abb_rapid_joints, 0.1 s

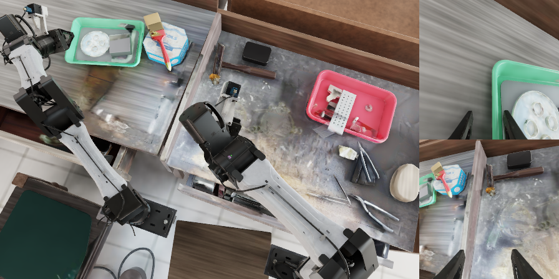R joints 61 101 87 -38 27 52, 290 116 193, 66 26 -70, 9 -96 -27, 56. L joints 55 156 136 -34 41 15, 454 698 30, 79 -2 -62, 25 -90 36, 36. Camera 29 39 892, 27 9 -96, 33 -94 0
T_ROB_R: MoveAbsJ [61.5,100.9,86.8,-37.7,27.3,52.3], vmax, fine, tool0;
T_ROB_R: g_MoveTo 55.6;
T_ROB_L: MoveAbsJ [54.7,155.7,135.6,-34.5,41.1,15.2], vmax, fine, tool0;
T_ROB_L: g_MoveTo 35.8;

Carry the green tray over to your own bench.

T_ROB_R: g_MoveTo 54.6;
T_ROB_L: MoveAbsJ [54.3,156.3,135.4,-34.4,40.6,15.8], vmax, fine, tool0;
T_ROB_L: g_MoveTo 35.2;
